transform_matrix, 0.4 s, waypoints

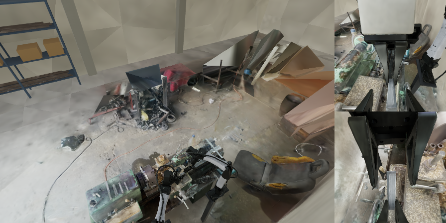R 219 -52 439, -13 78 -61, 99 14 -2, 8. L 216 -12 458, 15 -94 -31, -99 -16 1, 43. Camera -287 427 1765, 63 -38 -68, -51 -86 0
right matrix: -0.069 0.989 -0.129 0.219 0.607 0.145 0.781 -0.052 0.791 -0.025 -0.611 0.439; gripper: 0.008
left matrix: 0.055 -0.987 0.151 0.216 -0.303 -0.160 -0.939 -0.012 0.951 0.006 -0.308 0.458; gripper: 0.043

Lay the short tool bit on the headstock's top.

right matrix: -0.070 0.989 -0.129 0.220 0.607 0.145 0.781 -0.052 0.792 -0.024 -0.611 0.439; gripper: 0.000
left matrix: 0.065 -0.987 0.148 0.215 -0.313 -0.161 -0.936 -0.011 0.948 0.015 -0.319 0.454; gripper: 0.045
